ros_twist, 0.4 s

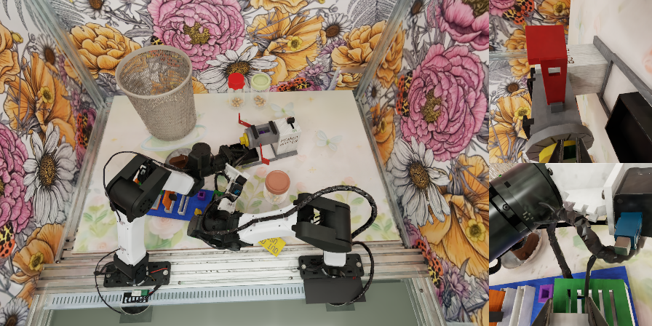R 209 48 92, 87 13 -48, -15 -85 -50, 28. L 377 -41 105, 48 -85 -20, -7 19 -98, 12. Camera -155 -19 937, 51 -2 -86, -4 -100 0

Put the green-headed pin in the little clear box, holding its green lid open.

right_twist: {linear: {x: -0.010, y: -0.052, z: 0.033}, angular: {x: 0.88, y: -0.17, z: 0.01}}
right_gripper: {position: 0.025}
left_twist: {linear: {x: -0.027, y: 0.016, z: 0.019}, angular: {x: -0.07, y: 0.54, z: 0.23}}
left_gripper: {position: 0.009}
